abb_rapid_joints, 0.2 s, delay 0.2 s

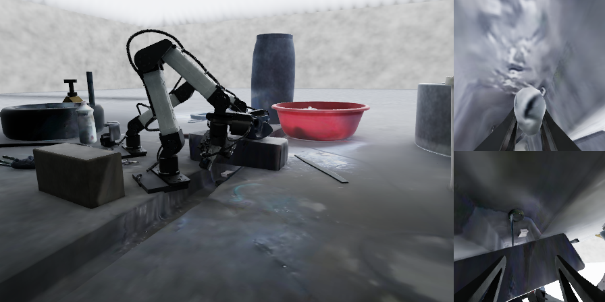R joints -32 76 33 -55 -38 107, 182 -222 123, 24 57 -79, -66 69 30, 73. L joints -31 147 119 -51 11 -73, 444 -69 41, 7 -26 -96, 65 -72 24, 30. Camera -331 -1163 394, 50 84 -23, 86 -51 -1
T_ROB_R: MoveAbsJ [-32.2,75.7,33.2,-54.6,-37.7,107.0], vmax, fine, tool0;
T_ROB_R: g_MoveTo 72.9;
T_ROB_L: MoveAbsJ [-30.6,146.9,119.1,-50.5,10.7,-73.0], vmax, fine, tool0;
T_ROB_L: g_MoveTo 29.6;

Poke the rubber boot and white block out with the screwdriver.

T_ROB_R: g_MoveTo 73.7;
T_ROB_L: MoveAbsJ [-30.1,149.5,120.1,-50.6,12.8,-76.3], vmax, fine, tool0;
T_ROB_L: g_MoveTo 0.0;
